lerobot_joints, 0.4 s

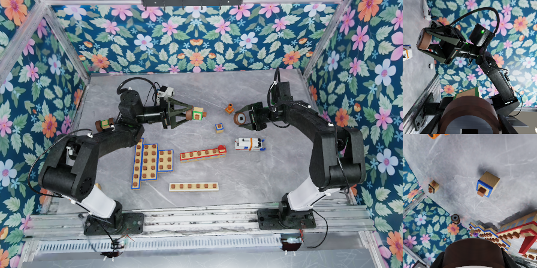R joints 3 91 59 -27 -43 80, 359 -166 143, 30 71 -64, -78 -20 -59, 52. L joints -18 91 45 48 67 -91, 311 38 256, 8 -100 -1, 0 -1 100, 52. Camera -148 10 877, 51 -2 -86, -3 -100 1
{"right_j1.pos": 3.2, "right_j2.pos": 90.8, "right_j3.pos": 59.3, "right_j4.pos": -26.9, "right_j5.pos": -43.4, "right_j6.pos": 79.6, "right_grip.pos": 54, "left_j1.pos": -18.4, "left_j2.pos": 90.9, "left_j3.pos": 44.9, "left_j4.pos": 47.9, "left_j5.pos": 66.8, "left_j6.pos": -90.6, "left_grip.pos": 54}

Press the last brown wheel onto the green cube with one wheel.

{"right_j1.pos": 4.5, "right_j2.pos": 82.5, "right_j3.pos": 48.2, "right_j4.pos": 0.0, "right_j5.pos": -57.6, "right_j6.pos": 82.7, "right_grip.pos": 11, "left_j1.pos": -18.7, "left_j2.pos": 92.0, "left_j3.pos": 46.6, "left_j4.pos": 47.4, "left_j5.pos": 70.3, "left_j6.pos": -90.6, "left_grip.pos": 11}
